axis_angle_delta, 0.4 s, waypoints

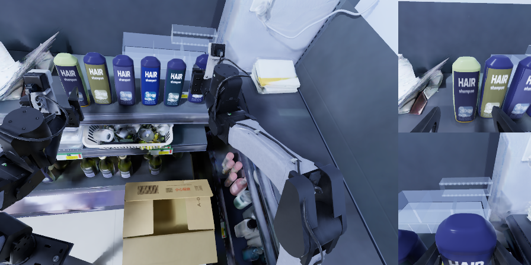R 545 12 253, 92 35 -18, 35 -94 0, 55. L 327 332 236, 94 33 -5, 33 -94 2, 66. Camera -1 2 698, 58 -4 -82, 21 -96 20

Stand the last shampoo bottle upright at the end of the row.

right position: -0.8 1.0 -0.8; rotation: -0.13 0.83 0.54 2.6; gripper: 1.5
left position: 0.0 0.0 0.0; rotation: 0.24 0.97 0.06 0.1; gripper: 6.5
